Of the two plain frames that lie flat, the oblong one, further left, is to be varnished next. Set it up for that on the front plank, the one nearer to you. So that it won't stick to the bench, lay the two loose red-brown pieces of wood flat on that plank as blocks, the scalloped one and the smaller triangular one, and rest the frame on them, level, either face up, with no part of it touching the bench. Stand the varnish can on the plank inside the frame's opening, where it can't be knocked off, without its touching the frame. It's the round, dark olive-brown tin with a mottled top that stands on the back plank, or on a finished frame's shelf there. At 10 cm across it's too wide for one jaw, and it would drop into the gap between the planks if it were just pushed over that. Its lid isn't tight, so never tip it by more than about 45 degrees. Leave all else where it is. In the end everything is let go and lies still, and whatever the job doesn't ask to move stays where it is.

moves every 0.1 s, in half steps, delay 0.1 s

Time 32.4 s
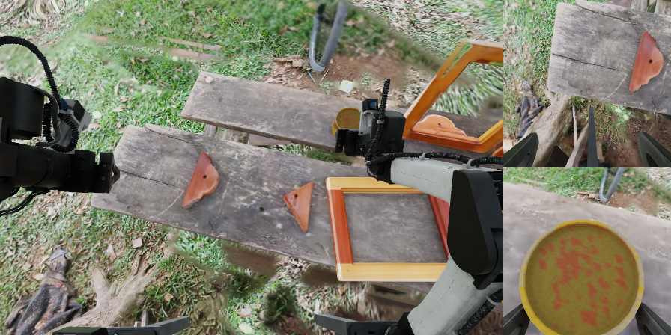C564 R574669359498565576600500503094 L422619303499593536600503495093

L497478488506502501500
L500488498
L501494504
L499494506
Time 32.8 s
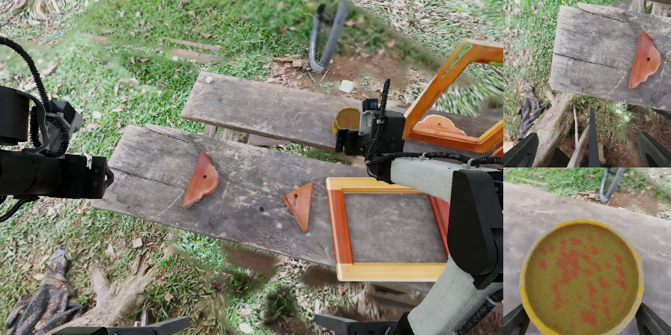C564 R574669359498565576600500503094 L422616300499592538600504495093

L499494506
L499498504
hold
hold
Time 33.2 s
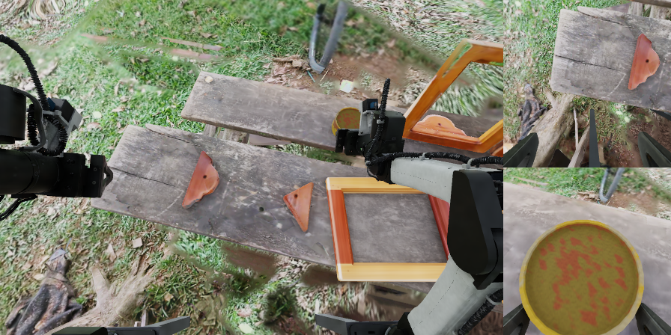C564 R574669359498565576600500503094 L422615301499592539600504494093

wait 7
R499506504
R498508511
R498510519
R498504525
R498496519
R499494513
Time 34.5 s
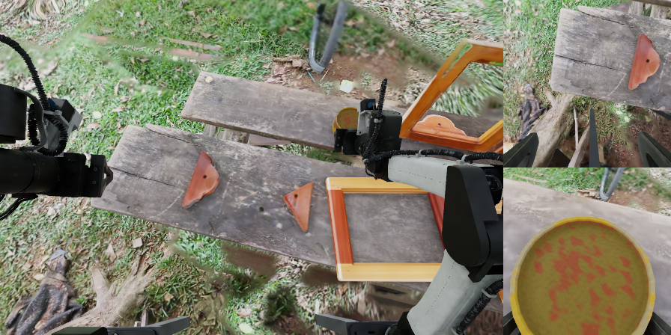C564 R573671361498566575600500503094 L422615301499592539600504495093

R500494508
R499494506
R499494506500498500484
R499494506500498500484
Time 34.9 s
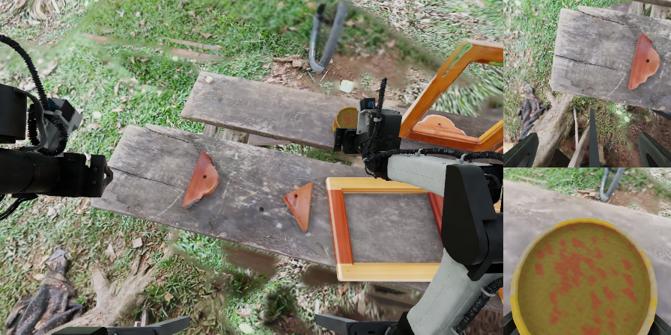C564 R573671361498566575600500503093 L422615301499592539600504495093

R499494506502498500486
R497494505502498500486
R497494505502498500486
R498478500
R499462496498498500490
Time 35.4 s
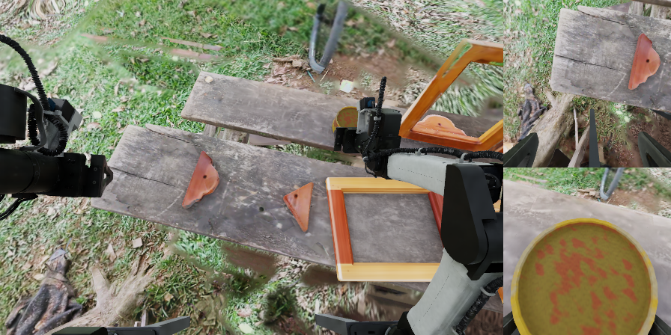C564 R573671361498567574600500503093 L422615301499592539600504495093

R499438494
R498416490
R496398493504498501490
R497382503513498501490
